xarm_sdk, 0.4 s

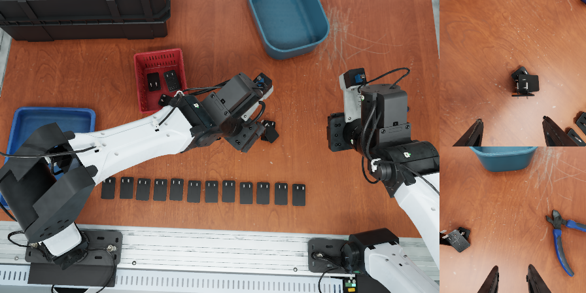R 273 -243 132, 57 12 -81, 20 -98 0, 31. L 272 -60 77, 28 -44 -85, -68 -72 14, 61. Camera 8 4 855, 26 -1 -96, 4 -100 2
right.set_servo_cartesian([273.3, -242.7, 132.3, 179.9, -35.5, 11.6])
right.set_gripper_position(283)
left.set_servo_cartesian([272.3, -59.9, 76.9, 170.7, -30.1, -38.8])
left.set_gripper_position(552)

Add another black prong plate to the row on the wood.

right.set_servo_cartesian([273.3, -242.7, 132.2, 179.9, -35.4, 11.6])
right.set_gripper_position(274)
left.set_servo_cartesian([270.3, -73.1, 77.8, 168.8, -29.9, -38.3])
left.set_gripper_position(562)
